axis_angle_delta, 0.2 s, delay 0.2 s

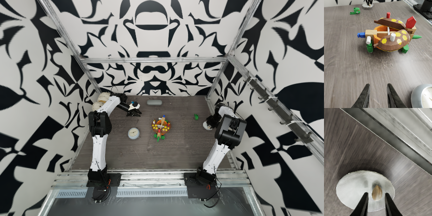R 363 -473 28, 0 0 -100, -83 -56 0, 24. L 429 118 120, -20 -83 -52, -97 22 1, 24. Camera -54 -57 801, 63 -1 -78, -1 -100 1

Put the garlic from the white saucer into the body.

right position: 0.0 0.0 -0.8; rotation: -0.03 0.09 -1.00 1.1; gripper: 2.5
left position: 0.0 0.0 0.0; gripper: 2.4
